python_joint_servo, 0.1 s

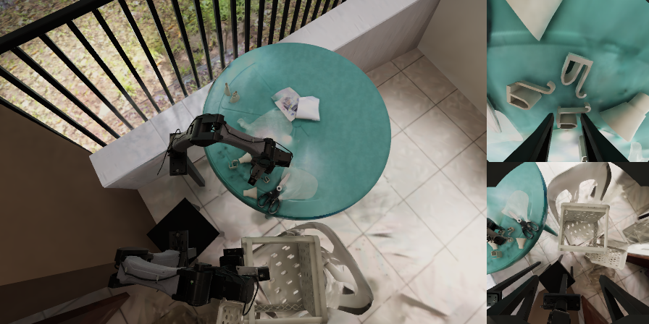R joints -13 77 99 -85 -6 -12, 274 -268 314, 44 3 -90, 3 -100 -2, 92. L joints -15 124 90 -56 0 110, 391 135 22, 0 1 -100, -82 57 0, 41. Camera 279 -166 1180, 2 27 -96, 100 -7 0
right.servo_j([-0.221, 1.348, 1.721, -1.487, -0.110, -0.212])
right.gripper.move(0.092)
left.servo_j([-0.254, 2.156, 1.574, -0.982, 0.007, 1.923])
left.gripper.move(0.041)

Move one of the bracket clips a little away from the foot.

left.servo_j([-0.249, 2.108, 1.617, -1.061, 0.016, 1.893])
